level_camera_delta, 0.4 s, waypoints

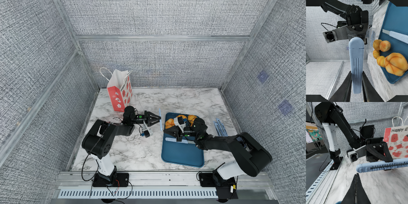R 71 692 351, -100 3 3, 3 14 99, 0. L 34 688 429, 100 0 2, 0 100 -1, 23. Camera 876, 0 77 63, 100 0 0

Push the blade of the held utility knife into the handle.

R500493506407498503540 L500500493500505500477
